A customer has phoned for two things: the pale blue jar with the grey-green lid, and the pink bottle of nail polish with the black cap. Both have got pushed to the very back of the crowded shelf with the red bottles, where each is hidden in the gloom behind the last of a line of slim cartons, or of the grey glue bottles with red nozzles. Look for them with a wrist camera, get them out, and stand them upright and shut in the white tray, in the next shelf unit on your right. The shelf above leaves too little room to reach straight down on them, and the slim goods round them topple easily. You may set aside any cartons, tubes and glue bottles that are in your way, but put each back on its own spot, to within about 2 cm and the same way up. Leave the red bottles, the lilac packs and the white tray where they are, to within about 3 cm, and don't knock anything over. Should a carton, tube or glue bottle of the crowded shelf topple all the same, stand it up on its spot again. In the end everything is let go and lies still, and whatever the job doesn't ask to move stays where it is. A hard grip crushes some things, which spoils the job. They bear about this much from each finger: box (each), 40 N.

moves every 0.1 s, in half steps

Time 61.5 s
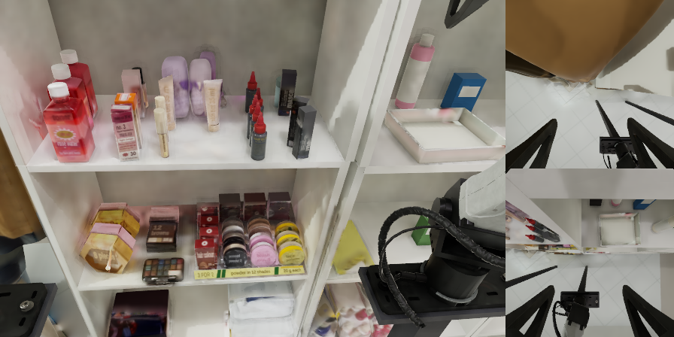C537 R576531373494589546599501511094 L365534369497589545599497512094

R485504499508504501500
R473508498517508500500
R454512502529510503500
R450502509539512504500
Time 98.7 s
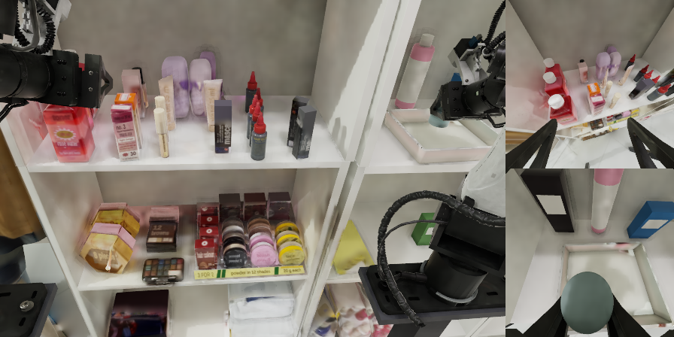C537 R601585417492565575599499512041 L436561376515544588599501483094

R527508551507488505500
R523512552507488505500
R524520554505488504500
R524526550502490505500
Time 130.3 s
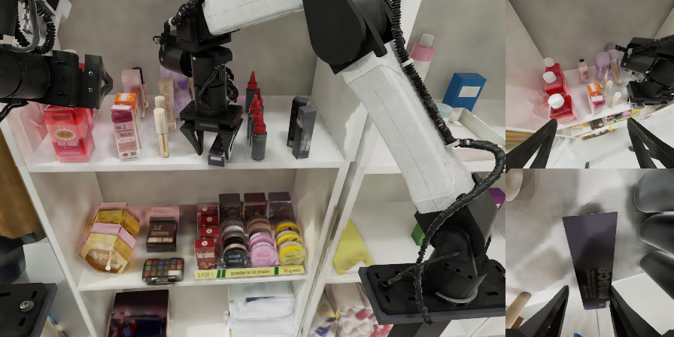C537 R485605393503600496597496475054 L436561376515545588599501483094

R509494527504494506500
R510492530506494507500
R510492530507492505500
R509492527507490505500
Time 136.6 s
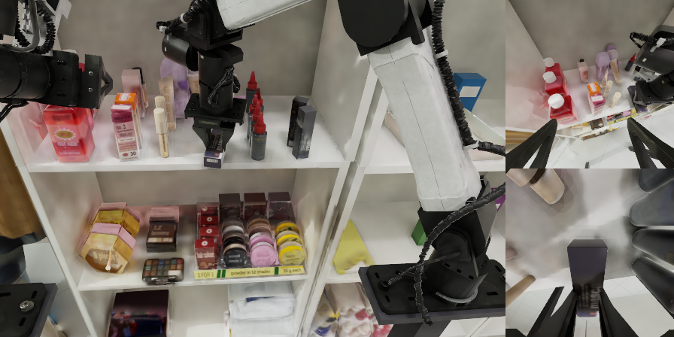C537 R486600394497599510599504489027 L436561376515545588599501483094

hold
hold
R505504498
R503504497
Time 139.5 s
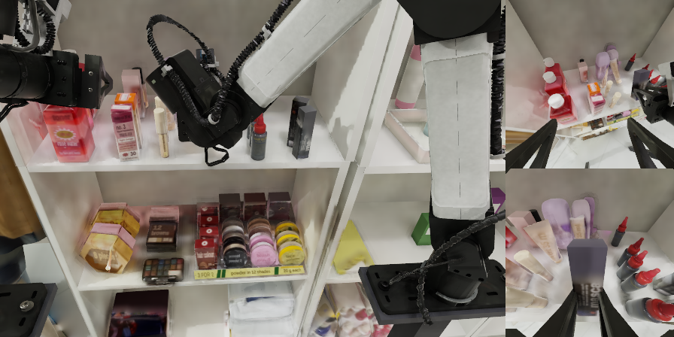C537 R482586400491543590599496512027 L436561376515545588599501483094

R494496504547510507500
R493494502544510508500
R496496499541510509500
R497500497537512510500
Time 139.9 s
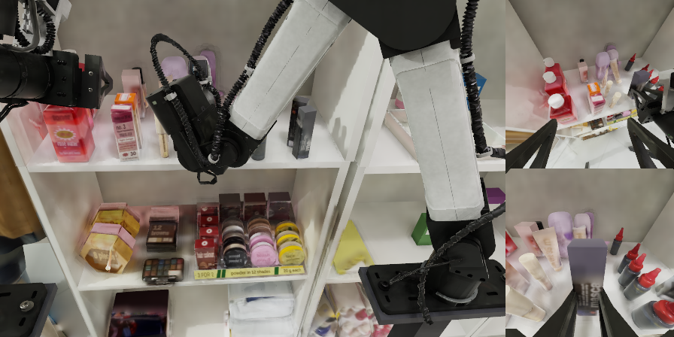C537 R480587401494526596599494508027 L436561376515545588599501483094

R498500495534512511500
R493498495533512515500
R487496495530510516500
R487502495526508516500
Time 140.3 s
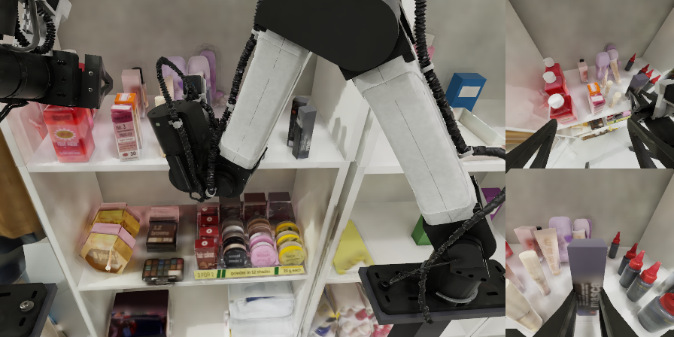C537 R479589400498511599600493502027 L436561376515545588599501483094

R487502495521506517500
R494502493516506515500
R498508493513504511500
R501512492510502508500
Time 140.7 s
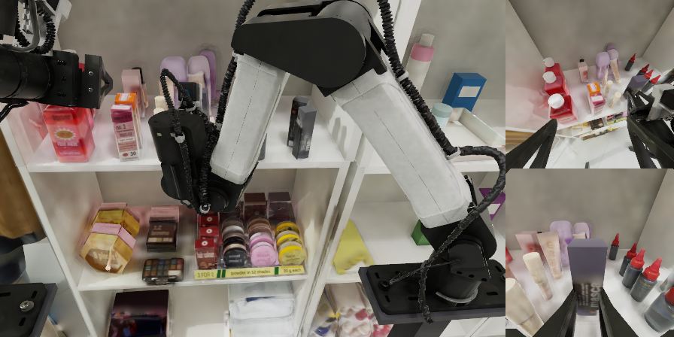C537 R477590400501505600600496499027 L436561376515545588599501483094

R501518492508500507500
R501520492507500505500
R499516491508500507500
R501514492507498509500
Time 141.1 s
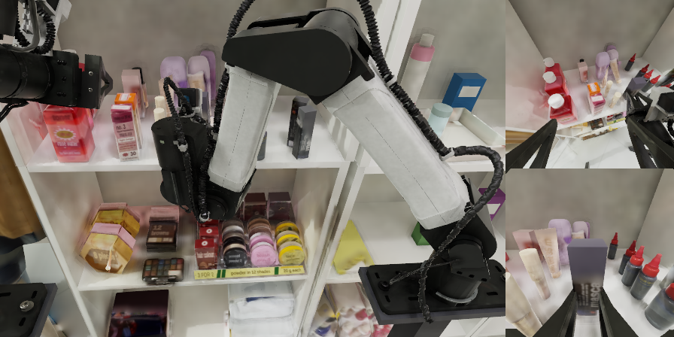C537 R478592400503503600600496497027 L436561376515545588599501483094

R501510492507498509500
R501506492505496510500
R501508492505496508500
R501510492503496508500
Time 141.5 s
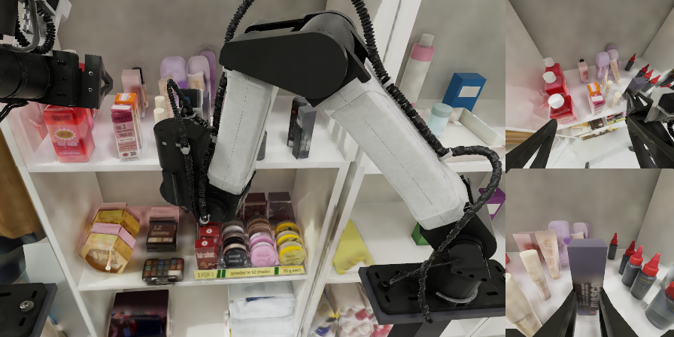C537 R478591400503502600600497497027 L436561376515545588599501483094

R501510492503496508500
R501512492502496505500
R501512492502496505500
R500506494
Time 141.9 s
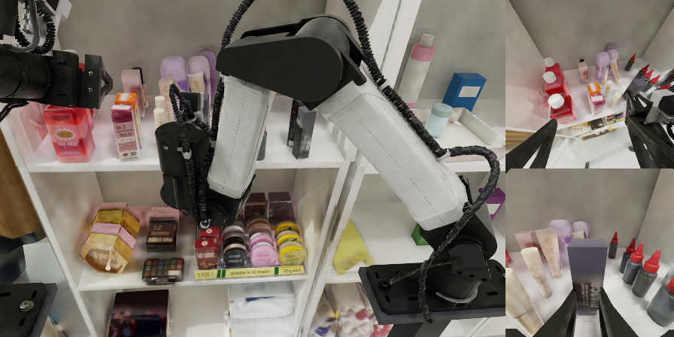C537 R478592399502502600600499498027 L436561376515545588599501483094

R501502496
hold
hold
hold
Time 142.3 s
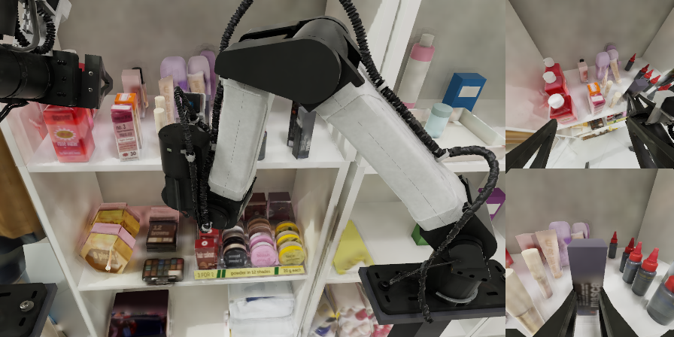C537 R478592399502501600600501498027 L436561376515545588599501483094

hold
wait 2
R497508501
R497514501
R497518503
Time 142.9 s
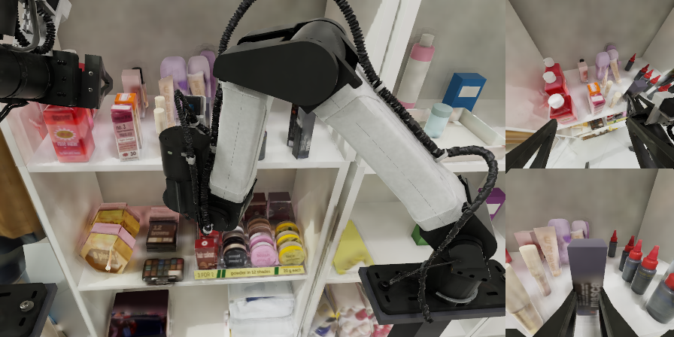C537 R478594399502501600600499498027 L436561376515545588599501483094

R497512503
R497504503
R494496504503500503535
R494496504501500503535
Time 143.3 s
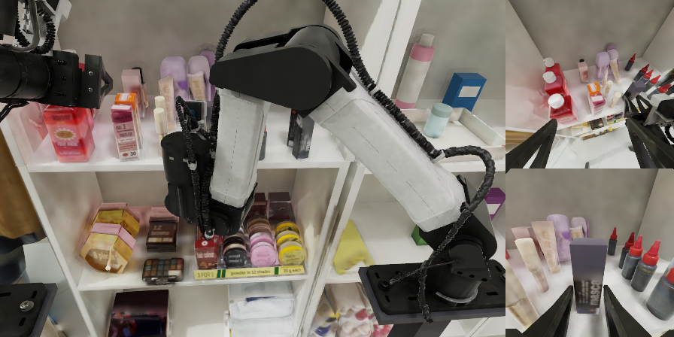C537 R479596399502501600600499498051 L436561376515545588599501483094

R494496504501500503519
R492494503
R492492503
R492494503
R494494504
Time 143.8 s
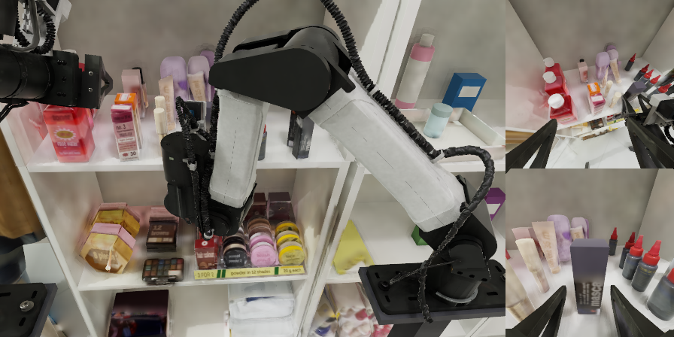C537 R478595399502501600600500498061 L436561376515545588599501483094

R495496502
hold
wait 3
R506488479499502502500
R513474456
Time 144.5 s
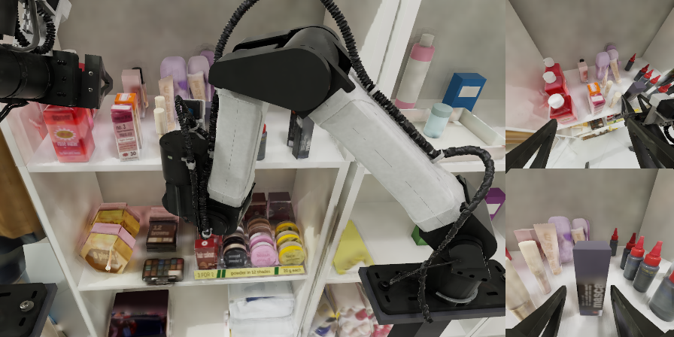C537 R478595399502501600600500498061 L436561376515545588599501483094

R513474445494500500500
R515472444491498501500
R509472461486494503500
R509484471483490500500
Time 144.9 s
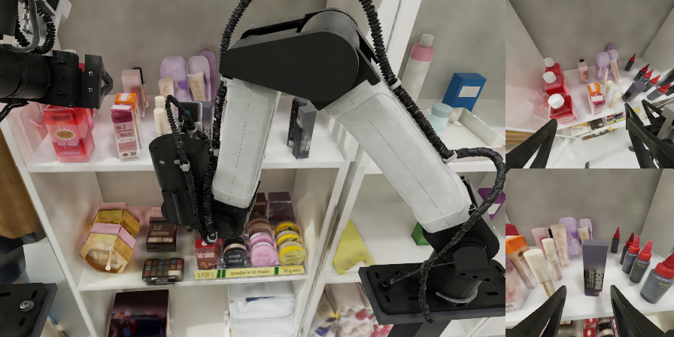C537 R477593391496505600600501504061 L436561376515545588599501483094

R514496475478490496500
R516502476473488492500
R524498483471490493500
R531494492470492495500
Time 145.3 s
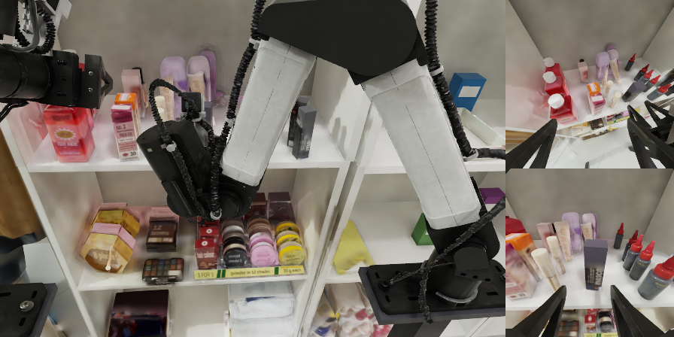C537 R477591388490516598599501510061 L436561376515545588599501483094

R522484498473494498500
R512474502476496501500
R514480503481498499500
R512482502486500497500
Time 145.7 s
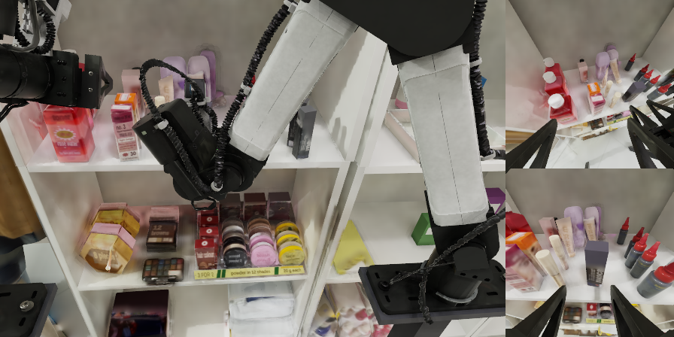C537 R477589388486526595599502514061 L436561376515545588599501483094

R515486501493502497500
R514484503496504499500
R513478505
R510474506500506504500
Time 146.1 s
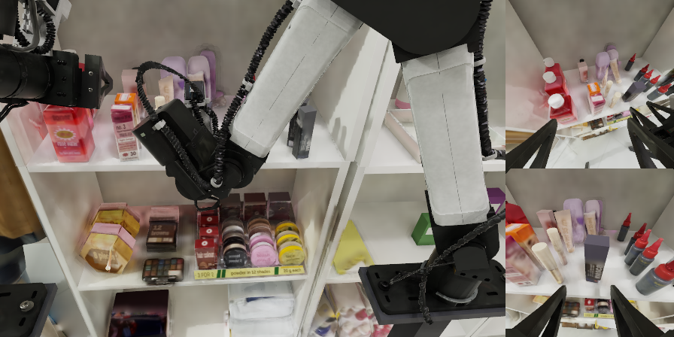C537 R478591387486531594599499515061 L436561376515545588599501483094

R510470506500506504500
R508472507502506505500
R506478507503504503500
R505492504
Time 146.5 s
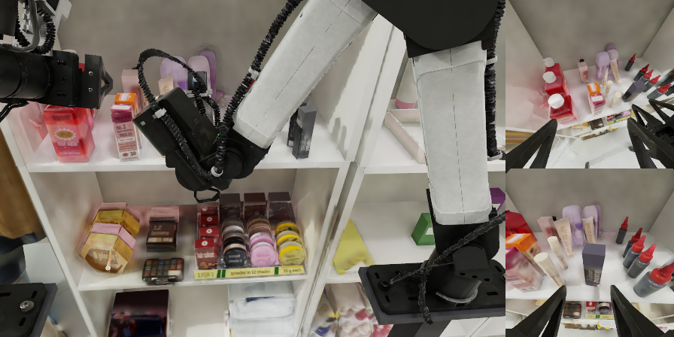C537 R478588388486530594599502514061 L436561376515545588599501483094

R506500500
R504500500
R504500500
R504500500
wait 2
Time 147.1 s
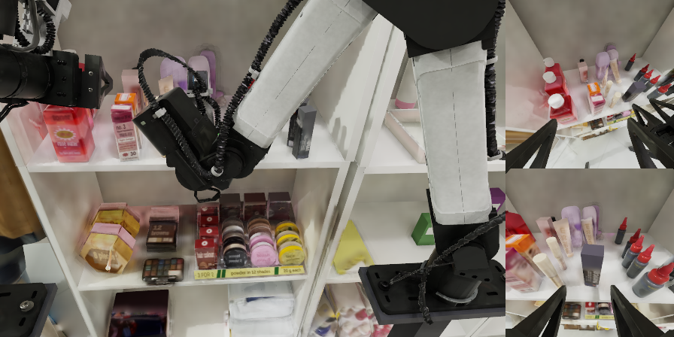C537 R478587388487530595599502513061 L436561376515545588599501483094

hold
hold
hold
hold
R500502500490496498500
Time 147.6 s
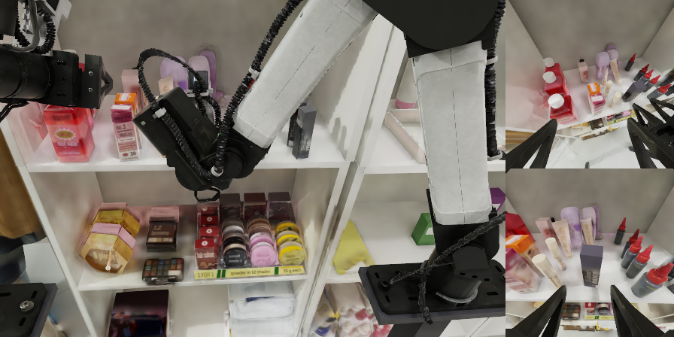C537 R479587388487529595599502513061 L436561376515545588599501483094

R502502501480494497500
R505502498470490495500
R503500497463488496500
R502500494460486498500
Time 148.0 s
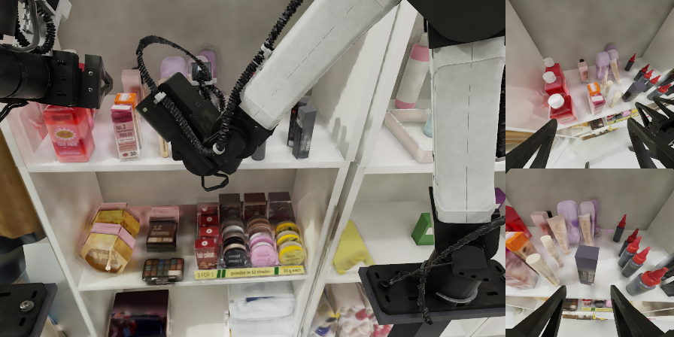C537 R481586389487539591599499515061 L436561376515545588599501483094

R500504494458486497500
R499506497458488497500
R497502503458490497500
R492520510460494493500
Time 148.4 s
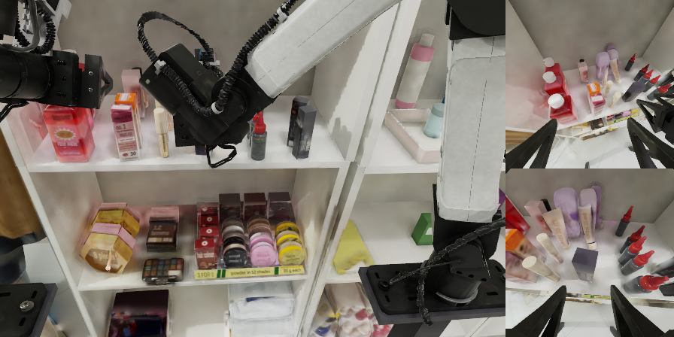C537 R481585391486554583598499518061 L436561376515545588599501483094

R490536515462496492500
R484538524469496492500
R482542531475496493500
R482550530481496495500
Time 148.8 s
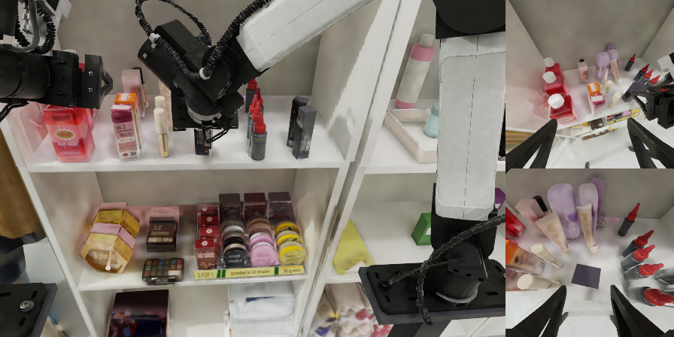C537 R480584397487561578599501516061 L436561376515545588599501483094

R481548527485494499500
R484540520489494500500
R485528518492496503500
R482520514496496505500
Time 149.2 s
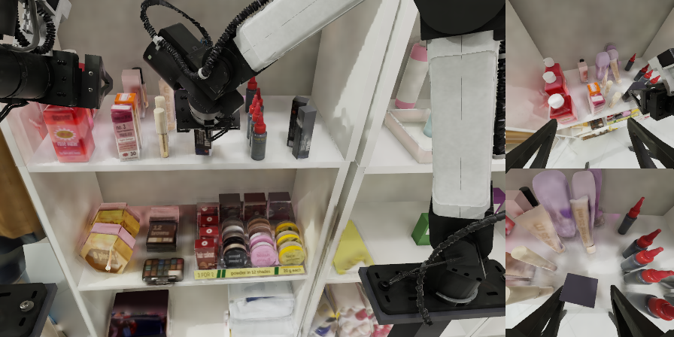C537 R481587400489564576599499515061 L436561376515545588599501483094

R480516514496496505500
R477516510496496505500
R477516508495496507500
R478518507496496505500
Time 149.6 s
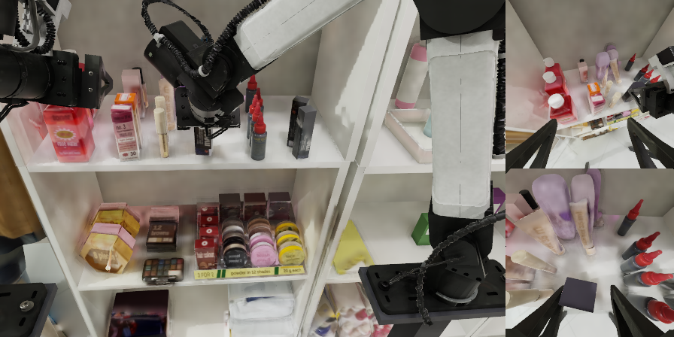C537 R481587401489564576599500515061 L436561376515545588599501483094

R479520505496496505500
R479520505496496505495
R479520505496496505495
R483518504496496505491
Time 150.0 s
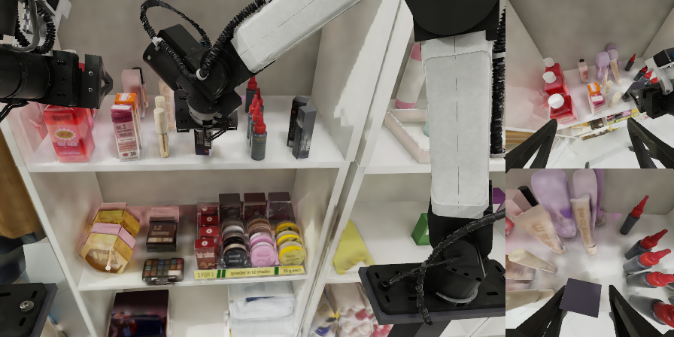C537 R480589401488565575599500515055 L436561376515545588599501483094

R488508504498496506491
R490500503500498504491
R493498502501498503491
R498500499500500500491
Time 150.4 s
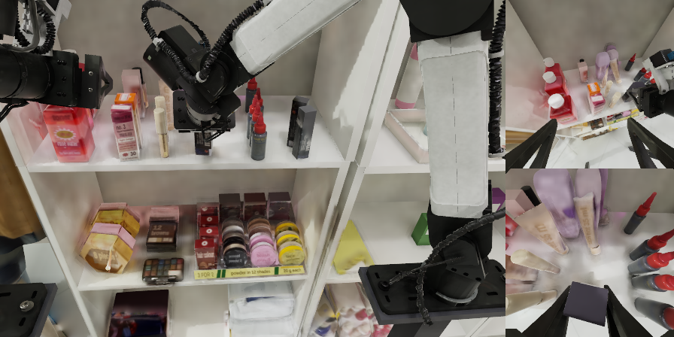C537 R478589401486565575599503517041 L436561376515545588599501483094

R498500499500500500491
R501502498501500498491
R503502499499500497491
R501502498499500497491
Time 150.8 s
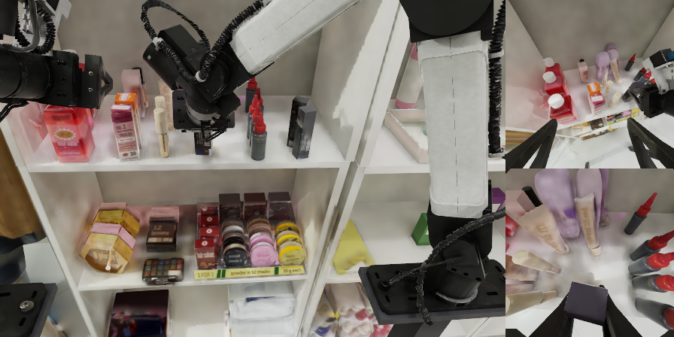C537 R478589401485564575599503517031 L436561376515545588599501483094

R501502498499500497491
R503502499499500497495
R505502498499500497495
R507466503504500500495
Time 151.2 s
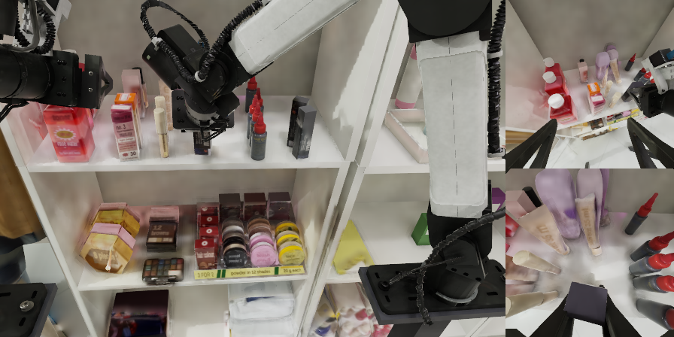C537 R478589402485564575599503517030 L436561376515545588599501483094

R512428507510502502506
R515434512510500502500
R518440515512502502500
R518448515512502502500
